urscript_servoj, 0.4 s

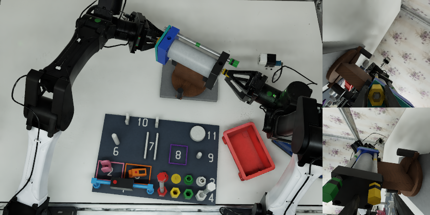R joints -12 119 37 80 -72 80, 390 -224 119, 50 86 0, 13 -7 -99, 48. L joints -19 148 127 -31 62 -75, 508 -28 125, 0 -93 -36, 52 -31 80, 21. Camera -23 -23 990, 34 0 -94, 1 -100 1
servoj([-0.2015, 2.0808, 0.6383, 1.4044, -1.2578, 1.4016]) # right
rq_move(120) # right
servoj([-0.3262, 2.5751, 2.2224, -0.5374, 1.0789, -1.3064]) # left
rq_move(196) # left

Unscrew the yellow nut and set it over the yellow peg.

servoj([-0.1902, 2.0823, 0.6588, 1.3921, -1.2389, 1.4140]) # right
rq_move(131) # right
rq_move(255) # left
